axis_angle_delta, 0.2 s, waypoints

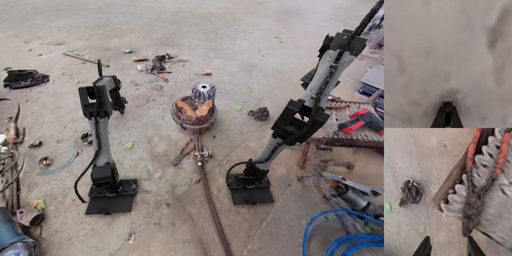R 222 -546 353, 26 -44 -86, -89 -44 -5, 41. L 499 392 14, 8 7 -99, 61 -79 -1, 9. Camera -256 0 715, 65 -7 -76, -7 -100 3

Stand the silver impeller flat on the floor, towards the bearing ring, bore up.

right position: 0.9 3.2 -0.7; rotation: -0.05 0.36 0.93 13.9; gripper: 8.0
left position: -1.2 -0.6 4.2; rotation: 1.00 -0.05 -0.04 0.5; gripper: 0.2
